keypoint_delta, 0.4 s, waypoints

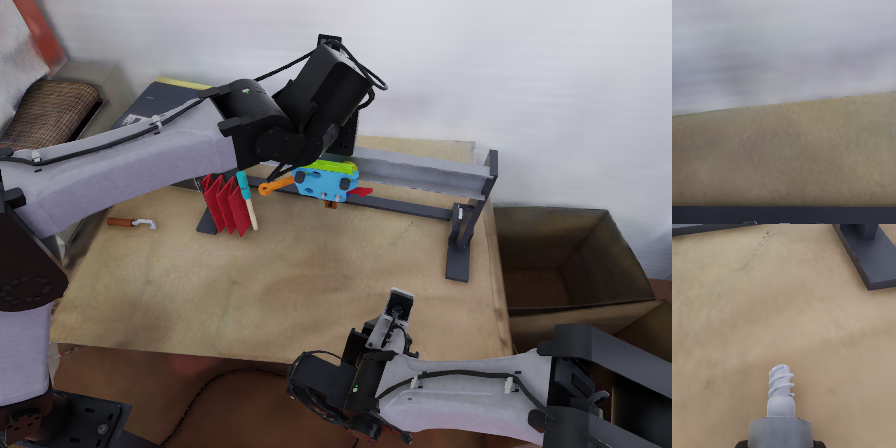R 85 638 257, 29 48 83, 93 5 -35, 25. L -8 424 502, 18 53 83, 98 1 -21, 24. Camera 673, 0 81 58, 100 0 0

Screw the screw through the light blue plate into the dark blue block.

R480446521440464512405497530 L502499498487502502514502496
